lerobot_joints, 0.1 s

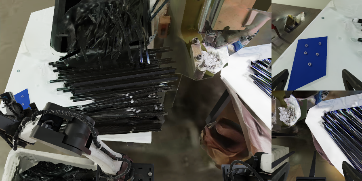R joints -12 77 98 -84 -6 -11, 273 -269 307, 45 2 -89, 2 -100 -1, 94. L joints 74 110 59 6 35 32, 222 643 66, 72 39 -58, 46 -89 -2, 94. Camera -160 190 963, 47 1 -88, 1 -100 0
{"right_j1.pos": -11.8, "right_j2.pos": 76.8, "right_j3.pos": 97.6, "right_j4.pos": -84.4, "right_j5.pos": -6.5, "right_j6.pos": -11.4, "right_grip.pos": 100, "left_j1.pos": 73.7, "left_j2.pos": 110.5, "left_j3.pos": 58.7, "left_j4.pos": 6.2, "left_j5.pos": 35.3, "left_j6.pos": 31.7, "left_grip.pos": 100}

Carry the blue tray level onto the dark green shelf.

{"right_j1.pos": -11.8, "right_j2.pos": 76.8, "right_j3.pos": 97.6, "right_j4.pos": -84.4, "right_j5.pos": -6.5, "right_j6.pos": -11.4, "right_grip.pos": 100, "left_j1.pos": 74.5, "left_j2.pos": 112.9, "left_j3.pos": 58.6, "left_j4.pos": 9.9, "left_j5.pos": 37.9, "left_j6.pos": 30.7, "left_grip.pos": 100}
